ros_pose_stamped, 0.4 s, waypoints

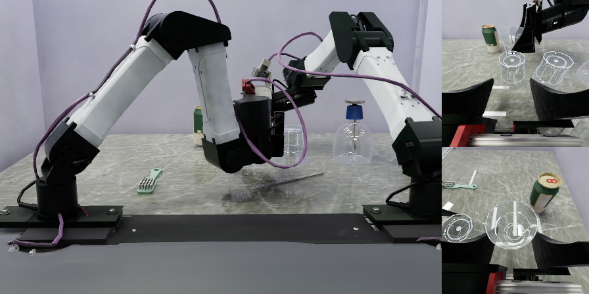R 501 -33 74, 0 96 -28, 100 1 2, 76. L 338 -33 65, 100 2 4, 2 -100 0, 86. Camera -705 46 303, 97 -1 -23, -1 -100 0
right_pose: {position: {x: 0.5011, y: -0.0332, z: 0.0745}, orientation: {x: -0.558, y: -0.573, z: -0.428, w: 0.421}}
right_gripper: {position: 0.0755}
left_pose: {position: {x: 0.3382, y: -0.0328, z: 0.0654}, orientation: {x: -0.693, y: -0.007, z: -0.721, w: 0.008}}
left_gripper: {position: 0.0859}

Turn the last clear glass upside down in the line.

right_pose: {position: {x: 0.5002, y: -0.0014, z: 0.1508}, orientation: {x: -0.645, y: -0.431, z: -0.329, w: 0.539}}
right_gripper: {position: 0.0620}
left_pose: {position: {x: 0.3383, y: -0.0330, z: 0.0652}, orientation: {x: -0.693, y: -0.007, z: -0.721, w: 0.009}}
left_gripper: {position: 0.0864}
